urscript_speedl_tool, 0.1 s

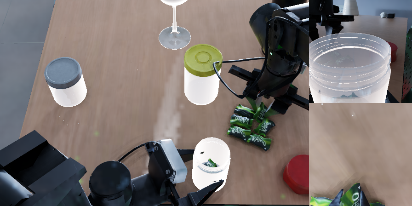R 184 691 474, -5 100 4, 83 6 -55, 17. L 60 662 333, 92 3 39, 39 2 -92, 63. Camera 705, -4 81 59, 100 5 0

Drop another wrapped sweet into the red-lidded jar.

speedl(in_tool([-0.015, -0.016, -0.162, 0.07, 0.09, -0.11]), a=5) # right
rq_move(225) # right
speedl(in_tool([0.006, 0.000, 0.000, 0.00, 0.00, 0.00]), a=5) # left
rq_move(189) # left
